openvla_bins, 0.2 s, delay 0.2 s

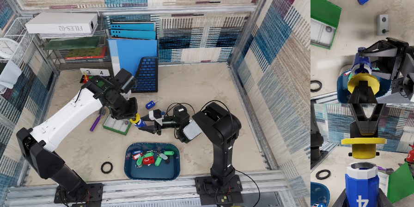R -65 93 845, -100 5 -3, -6 -89 46, 40. L -93 51 770, 30 41 86, 95 -23 -23, 12. Camera 889, 0 -56 -83

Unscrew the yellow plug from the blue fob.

128 128 128 128 128 128 0 128 128 128 128 128 128 0
